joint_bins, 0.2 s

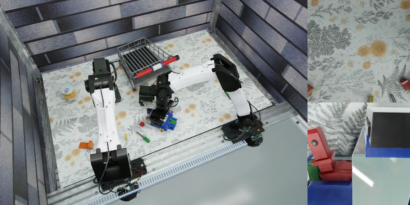R joints 63 120 92 -62 1 20, 178 48 38, 0 0 -100, 68 -73 0, 93. L joints -11 61 73 -76 -4 -10, 225 275 233, 43 0 -90, 0 -100 0, 50. Camera -344 303 955, 55 -22 -81, -38 -92 0

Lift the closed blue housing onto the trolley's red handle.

128 129 125 130 128 128 255 128 128 128 128 128 128 135
